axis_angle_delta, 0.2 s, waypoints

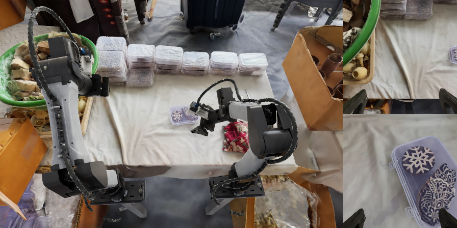R 281 -96 54, 19 69 -70, 96 -28 -2, 93. L 276 273 321, 48 -1 -88, -3 -100 0, 93. Camera -176 24 878, 52 -2 -85, -5 -100 -1

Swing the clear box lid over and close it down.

right position: -0.3 -0.3 -0.7; rotation: -0.90 0.37 -0.21 2.3; gripper: 9.3
left position: 0.0 0.0 0.0
